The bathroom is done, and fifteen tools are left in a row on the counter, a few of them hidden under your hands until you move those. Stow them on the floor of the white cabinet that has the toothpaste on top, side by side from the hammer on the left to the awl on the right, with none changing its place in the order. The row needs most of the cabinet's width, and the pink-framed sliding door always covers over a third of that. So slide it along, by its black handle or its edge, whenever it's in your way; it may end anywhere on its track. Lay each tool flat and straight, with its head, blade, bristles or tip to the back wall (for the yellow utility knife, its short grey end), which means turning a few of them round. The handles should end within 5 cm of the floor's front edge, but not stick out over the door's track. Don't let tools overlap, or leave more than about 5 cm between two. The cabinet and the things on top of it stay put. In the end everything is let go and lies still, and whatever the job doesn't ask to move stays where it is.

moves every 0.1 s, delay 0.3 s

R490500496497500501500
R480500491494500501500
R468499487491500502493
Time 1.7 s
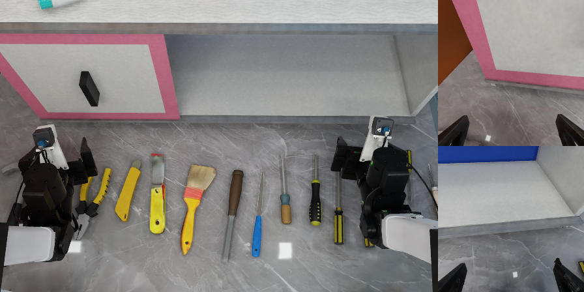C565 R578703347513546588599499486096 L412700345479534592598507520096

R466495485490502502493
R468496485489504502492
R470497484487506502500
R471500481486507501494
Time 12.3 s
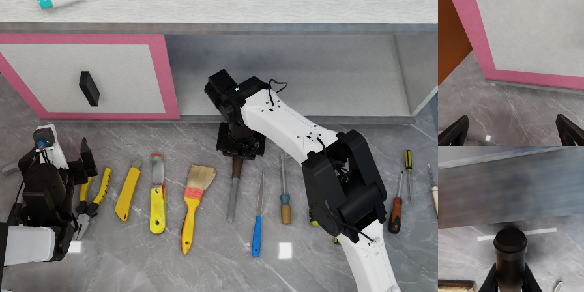C565 R510719344499600500599501485026 L412700345479534592598507520096

R500490500
R500481499
R499473490
R497466482500500501490
R494468470
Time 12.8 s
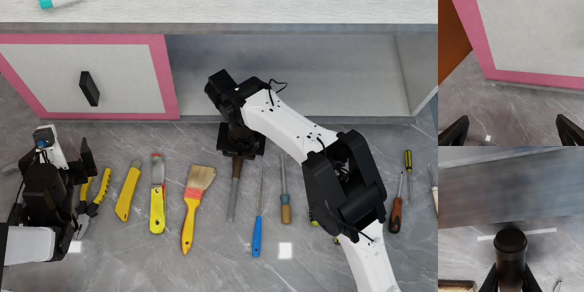C565 R510719344499600499599501485026 L412700345479534592598507520096

R492469463
R493474470502499502490
R492479476503500503490
R493483480504501503490
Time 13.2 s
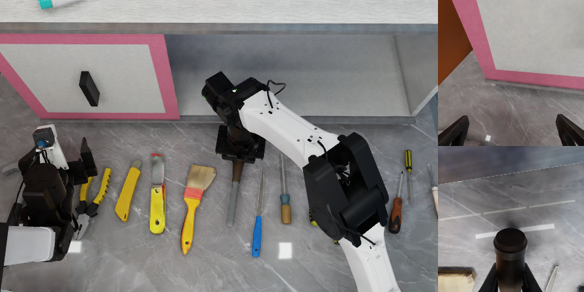C565 R510716338501600497599498485026 L412700345479534592598507520096

R496485479503501503490
R494482485504501504490
R492481490505501505490
R493482492505501505490
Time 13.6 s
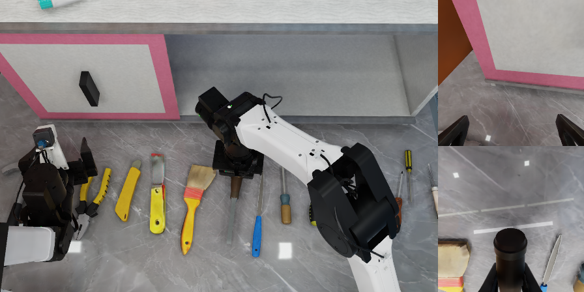C565 R509714329503600496599497486026 L412700345479534592598507520096

R494483490504500504490
R494484490504500504490
R494484491504500504490
R495484491504500504490
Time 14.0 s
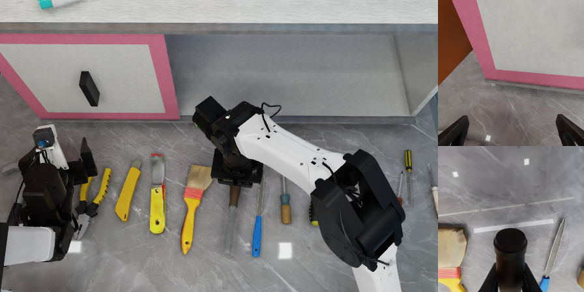C565 R508714325502600497599497486026 L412700345479534592598507520096

R495483493504500504490
R495483495504500504490
R496484498503500504490
R497484499503500504490
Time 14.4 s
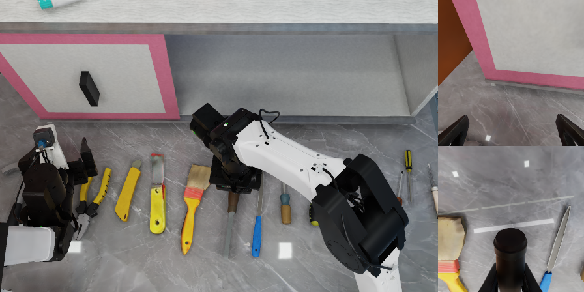C565 R507714322502600497599497486026 L412700345479534592598507520096

R497485499503500504490
R497485499503500504490
R497485499503500504490
R497486500503500503490
R497491500
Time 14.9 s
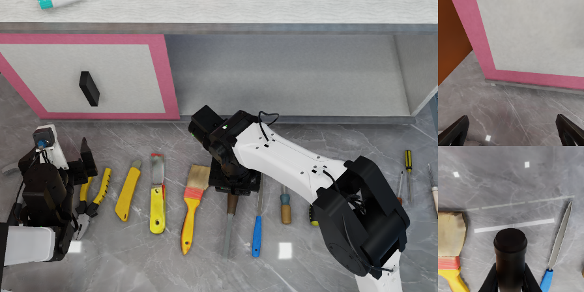C565 R507713321502600497599498485026 L412700345479534592598507520096

R498498499
R500502499
R500502499
hold
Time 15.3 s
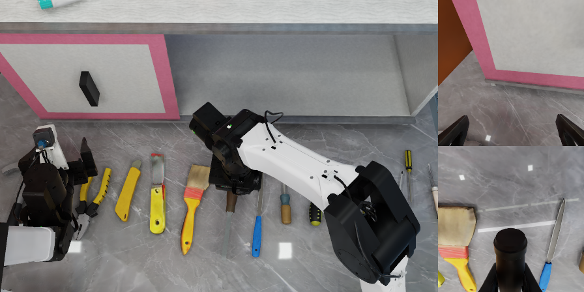C565 R506709321499600500599501485026 L412700345479534592598507520096

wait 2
R500501500500486500490
R500501500500472500490
R500501500500453499490
R500501500500439499490
R500501500500430499490
R500501500501426499490
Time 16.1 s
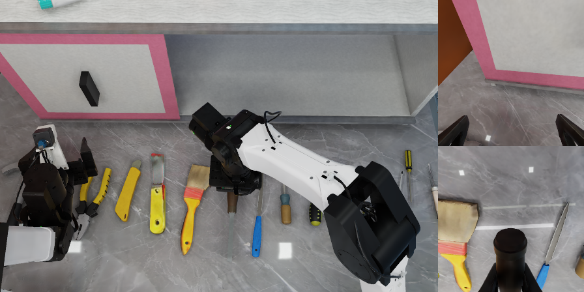C565 R506709321499600500600501504026 L412700345479534592598507520096

R500501500501423499490
R500501501501422499490
R500501501501421499490
R499501501501421499490
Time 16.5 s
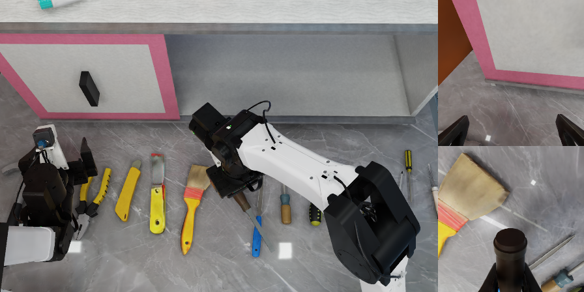C565 R506709321499600500582501557026 L412700345479534592598507520096

R499501502501421499490
R499501502501421499490
R499501502501421499490
R499501502501421499490
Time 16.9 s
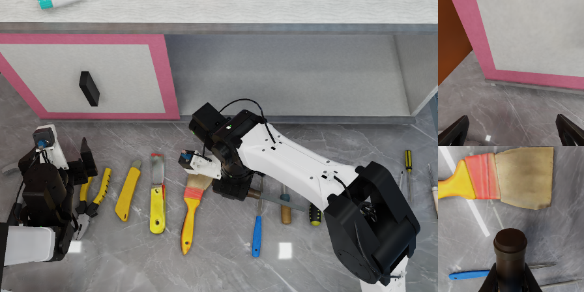C565 R506709321499600500523500597026 L412700344479534592598507520096

R498501502501428499490
R498501502501435499490
R498509502500455499490
R498514502500472499490
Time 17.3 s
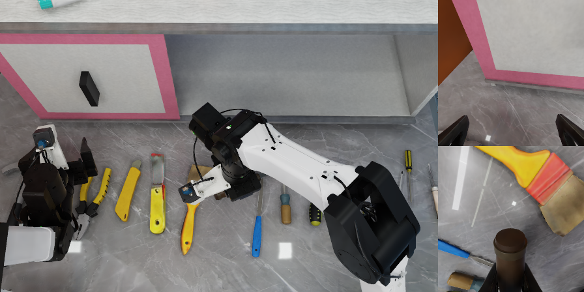C565 R507709321499600500452499588026 L412700344479534592598507520096

R499516501500485499490
R501520499499492498490
R502522498498495497490
R501521498498497498490
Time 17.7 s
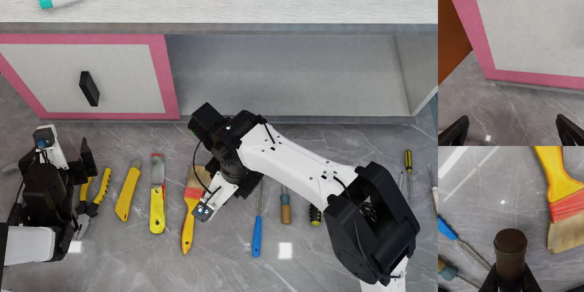C565 R506709322497600502421497561026 L412700344479534592598507520096

R501520498497497497490
R502521497497498497490
R502521498497498497490
R502521497497498497490
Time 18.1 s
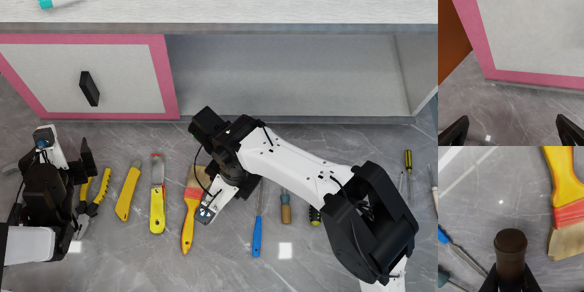C565 R505713322497600503419496558026 L412700344479534592598507520096

R503518497497498497490
R503516497497498497490
R503513497497498497490
R503512496497498497490
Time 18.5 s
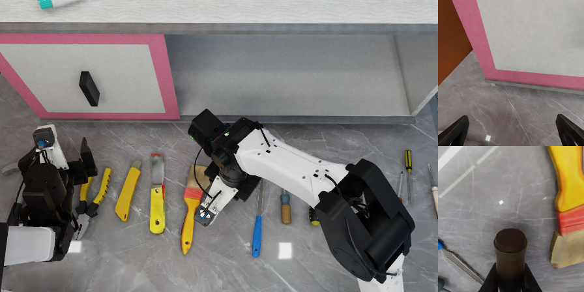C565 R505715322497600503418496558026 L412700344479534592598507520096

R504513496497498497490
R504513496497498497490
R504511496497499497490
R503506497
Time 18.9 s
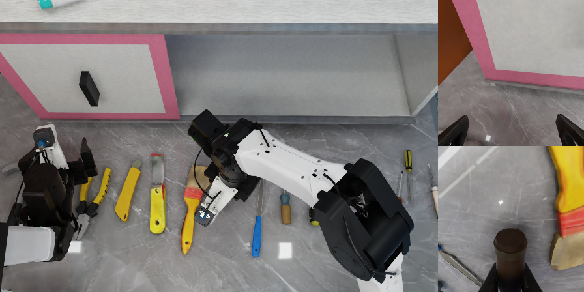C565 R505716322497600503418496557026 L412700344479534592598507520096

R501502499
R501499499
hold
R501499499500500500516
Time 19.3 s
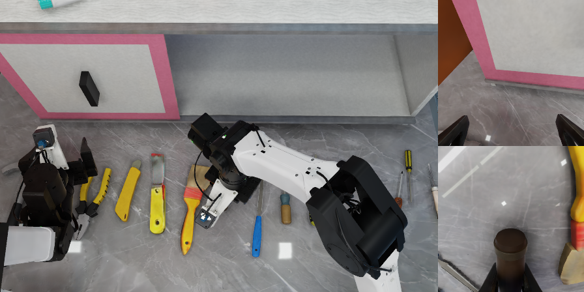C565 R506719322499600501418499557026 L412700344479534592598507520096

R501499499500500500516
R501499499500500500513
hold
hold
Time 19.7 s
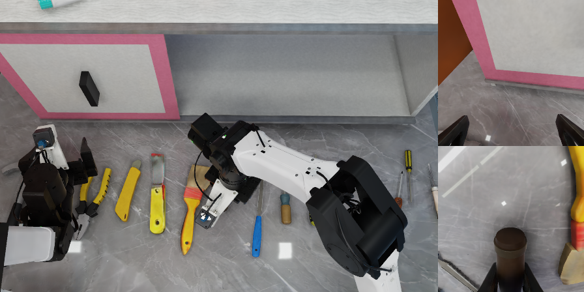C565 R506719322499600501417499556033 L412700344479534592598507520096

hold
R501492499
R501484500
R500474500500500500510
R498464502501500501510
R496457505502499502511
R496456504503499503506
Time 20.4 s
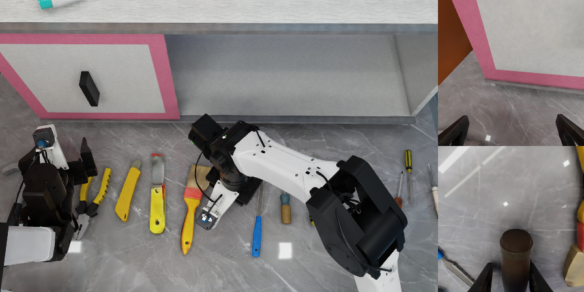C565 R507719320501600499417502556042 L412700344479534592598507520096

R498466502502514502500
R499477501501528502500
R499485501501548501500
R498487502501562502500
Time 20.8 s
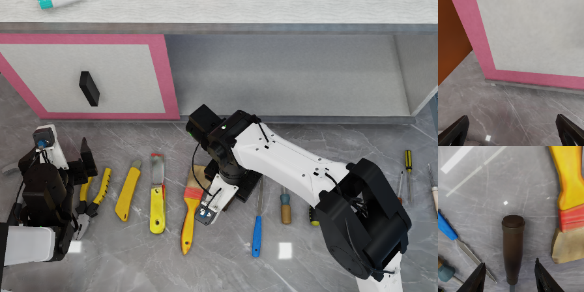C565 R506710321501600499418501557055 L412700344479534592598507520096

R497487504502572502500
R496487505503577503500
R495487506503579503500
R495487507504581503500
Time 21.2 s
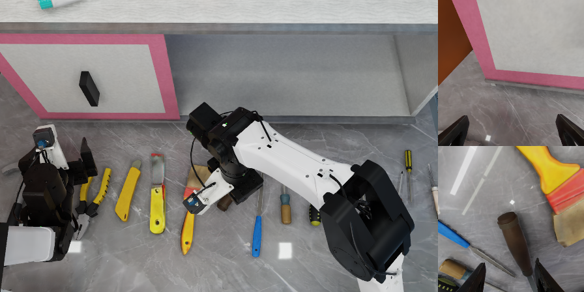C565 R507709320502600497454504589055 L412700344479534592598507520096

R496487507504581503500
R496487507504582503500
R496488507504582503500
R496487507504582503500
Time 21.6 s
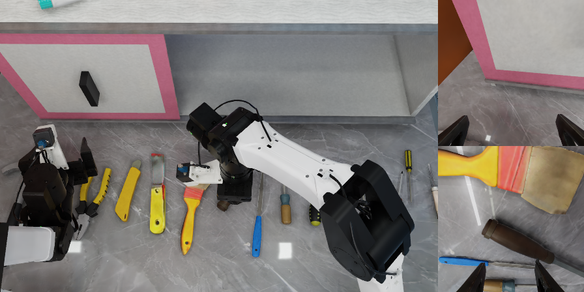C565 R507709320503600497516502599055 L412700344479534592598507520096

R496487507504582503500
R497487506504582503500
R497487506504582503500
R496488506504582504500
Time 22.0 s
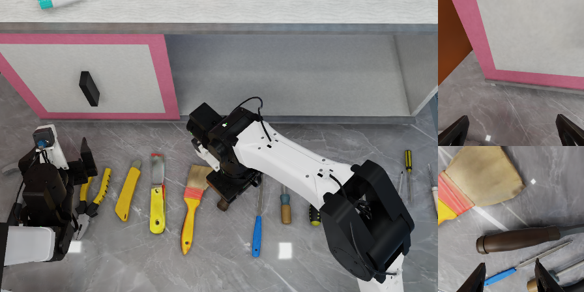C565 R507709320503600497579499561055 L412700344479534592598507520096

R496488505503574504500
R496489505503567504500
R496492505510546501500
R497494506516529497500
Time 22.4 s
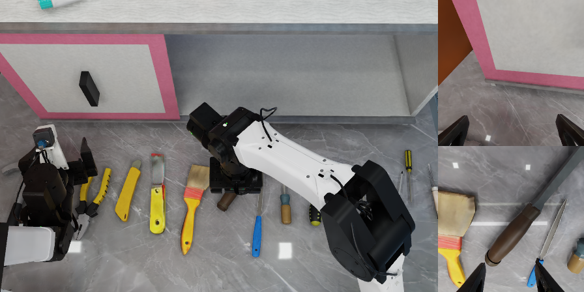C565 R507708320503600497599497490055 L412700344479534592598507520096

R496496507522516494500
R495495511526509492500
R496495515528506492500
R497493518529505491500
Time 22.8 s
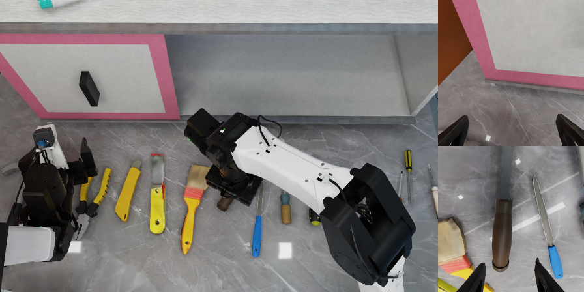C565 R507709318507600500587494450055 L412700344479534592598507520096

R498493519530505491500
R497492520530505491500
R498493519530504491500
R499495518530504490500
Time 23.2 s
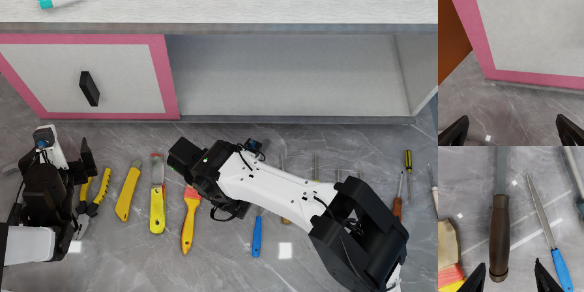C565 R506712316519596519585493448055 L412700344479534592598507520096

R501501516528504489500
R501505515526504489500
R501509514519504493500
R501508513514504497500
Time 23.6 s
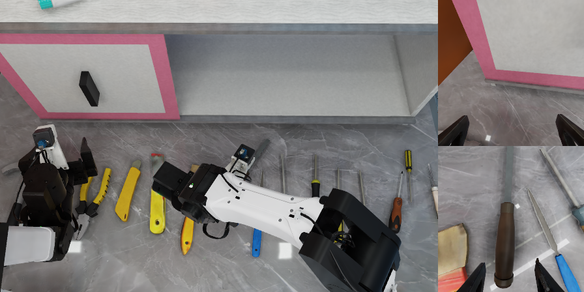C565 R505711318528587540585497447055 L412700344479534592598507520096

R500506513511503500500
R499504511509502501500
R499506510507502500500
R499508509506502500500
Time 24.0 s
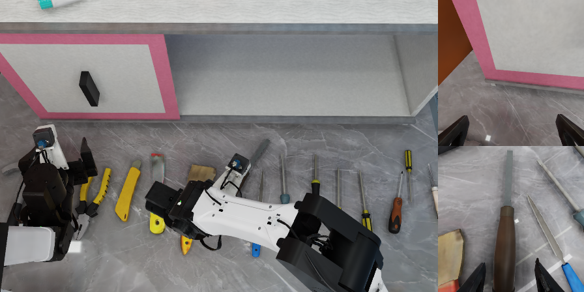C565 R506714319536578551584497446055 L412700344479534592598507520096

R500510509506502500500
R500508509506501500500
R500505509506501500500
R499502509506501501500
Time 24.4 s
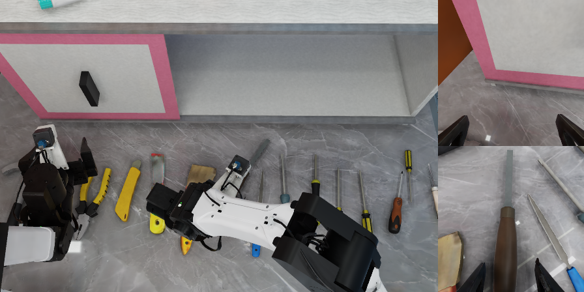C565 R506717319536578552584498445055 L412700344479534592598507520096

R499501509505501500500
R500501508505501500500
R500500508505501500500
R500500507504501500500
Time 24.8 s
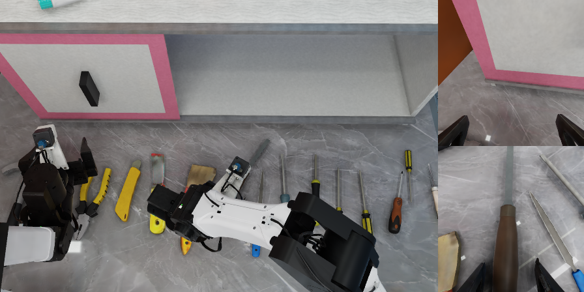C565 R506718319535577553584499445055 L412700344479534592598507520096

R501500505503501500500
R501500503
hold
hold
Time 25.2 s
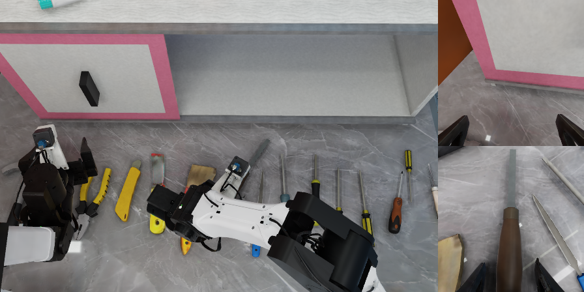C565 R505718321535576555584500445055 L412700344479534592598507520096

hold
hold
R501501499499501500460
R500500499499501500460
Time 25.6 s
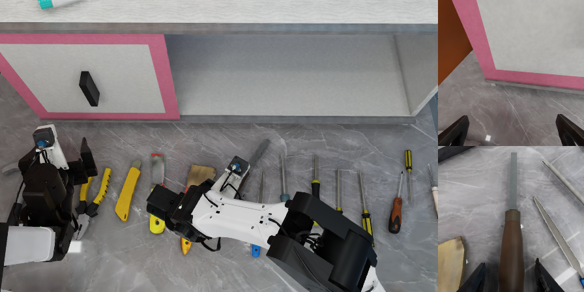C565 R505718321535575556584501445055 L412700344479534592598507520096

R500500500499500500472
R500500500499500500485
R500500499499500500485
R500500499499500500485
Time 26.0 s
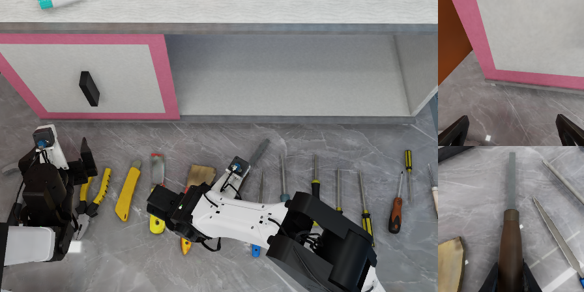C565 R505718321536575556583502445026 L412700344479534592598507520096

R500492499
R500484500
R500473501
R497462504501499501490
R497454509
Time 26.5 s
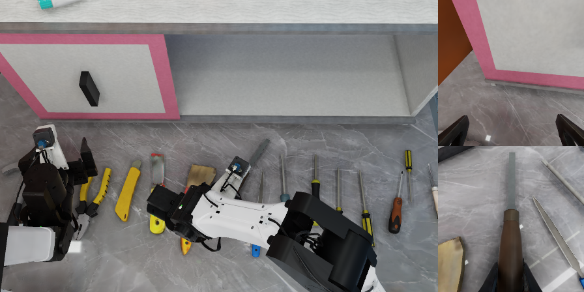C565 R506718321536575556583501445026 L412700344479534592598507520096

R498448512502499503490
R499445517502499503490
R500447520502499503490
R501459514502499502490
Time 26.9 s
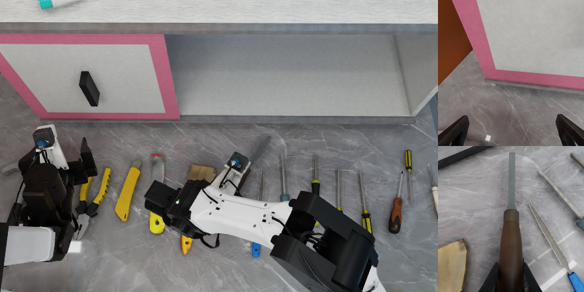C565 R506712322538575554583498444026 L412700344479534592598507520096

R501470507502498502490
R500478501502498502490
R498479501502498503490
R497479501503498503490
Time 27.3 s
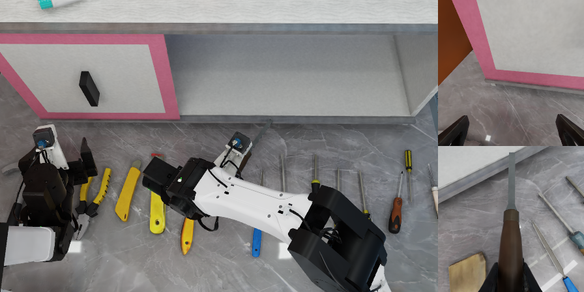C565 R506704327538575554583498444026 L412700344479534592598507520096

R497479501503499503490
R497481502503499504490
R497487502502499503490
R497493501
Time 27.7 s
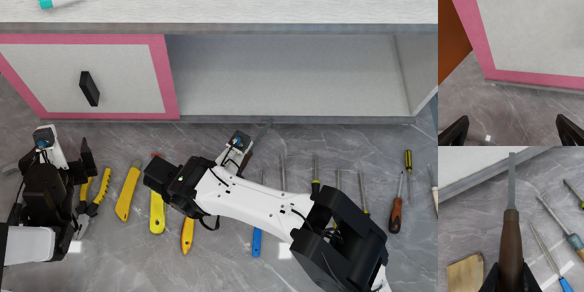C565 R507702327538575554583498444026 L412700344479534592598507520096

R498499501
R498501501
R499501501
R499502501
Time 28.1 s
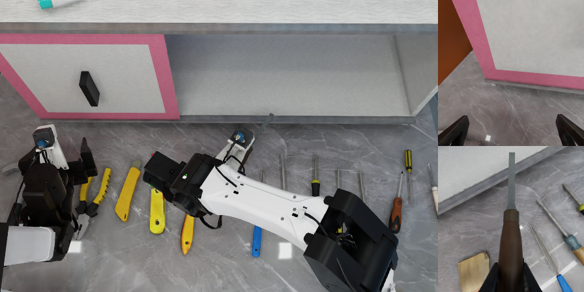C565 R506698327535575556584501445026 L412700344479534592598507520096

R499502501
R499502500
R499502500
R499502501
R500502501
hold
R500502510500497499490
R501502521500494499490
R502501533501491499490
R504501541501489499490
R503501544500487499490
R502502543500485499490
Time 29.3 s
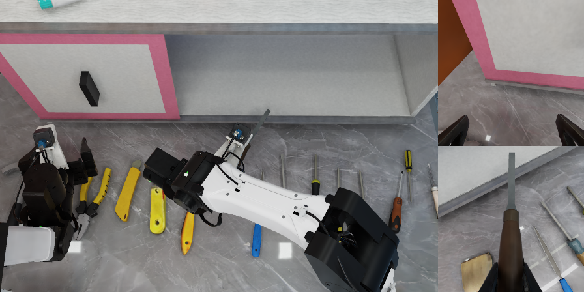C565 R506698330533575557585502448026 L412700344479534592598507520096

R499503542499483500490
R497504541499483500490
R496505541499482501490
R495506542499482501490
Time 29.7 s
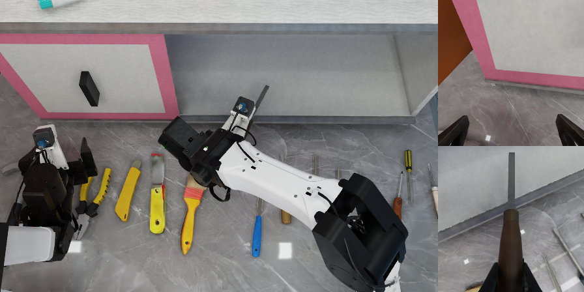C565 R508697344529574561590501456026 L412700344479534592598507520096

R493507543499482501490
R492508545499482502490
R489506545499482503490
R488503545500483503490
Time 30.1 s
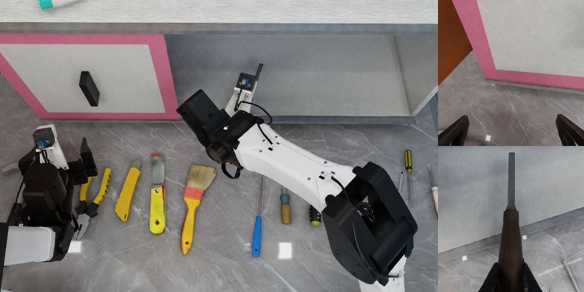C565 R511696356522574564595499469026 L412700344479534592598507520096

R488503542501482504490
R487505538501480504490
R488506526501484504490
R487509523501488504490
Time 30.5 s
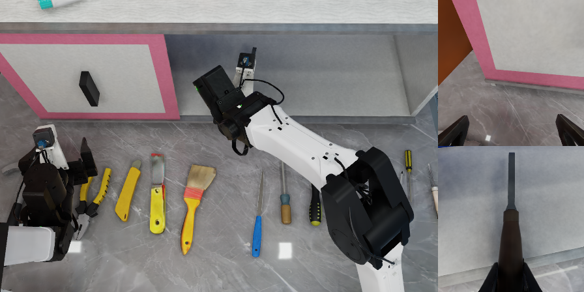C565 R512697369514575565598497482026 L412700344479534592598507520096

R485510522502492505490
R485509520502494505490
R489510518502496506490
R491510515502497505490
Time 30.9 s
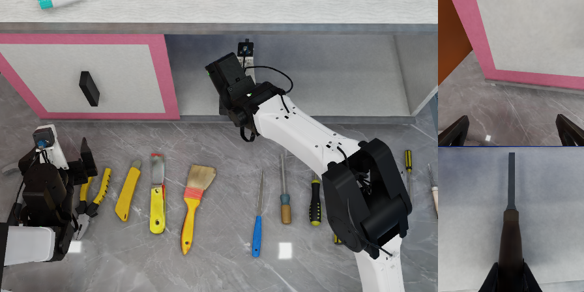C565 R512699375508576565600496493026 L412700344479534592598507520096

R491509515503498506490
R490508514503498506490
R490508513503498506490
R491509513503498506490
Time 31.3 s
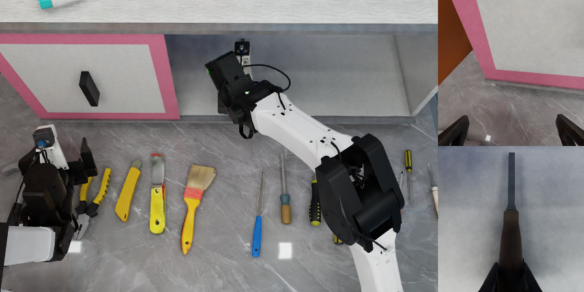C565 R512702378507576564600495495026 L412700344479534592598507520096

R491509513503498506490
R492508512503498506490
R492507510502498505490
R492505509502498505490
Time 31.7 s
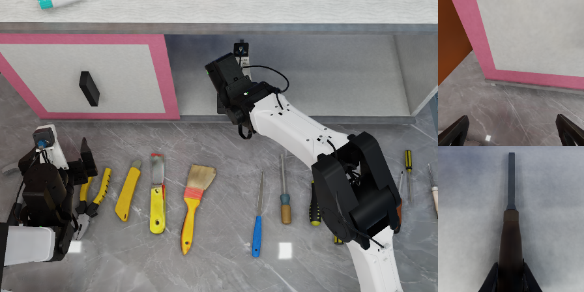C565 R511705379506576565600496495026 L412700344479534592598507520096

R492505508502498505490
R492504508502498505490
R492504508502498505490
R494504507502498505490
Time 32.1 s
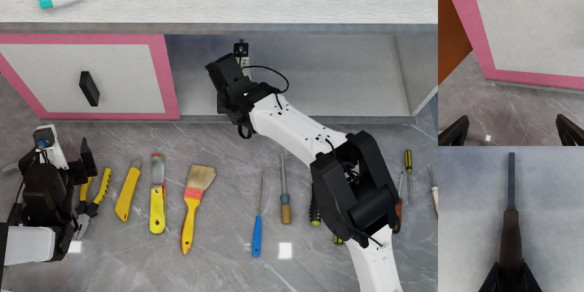C565 R511705379506576565600496495026 L412700344479534592598507520096

R496502505501499504490
R498501503
R499501500
R499502499
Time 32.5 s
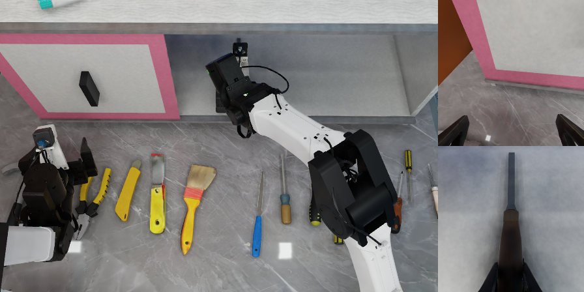C565 R510706381503575566600500497026 L412700344479534592598507520096

R500501498
hold
hold
hold
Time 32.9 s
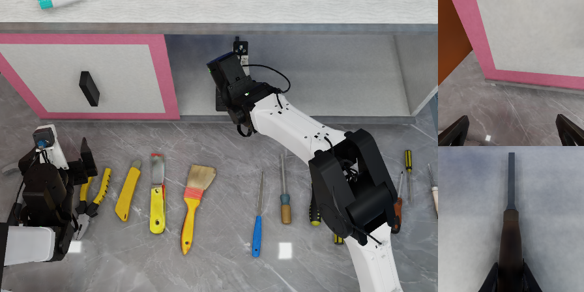C565 R509706382501575566600501497026 L412700344479534592598507520096

hold
R500501499500500499515
R500501499500500499515
R500501499500500499512
R501501498
R502501498
R502502499
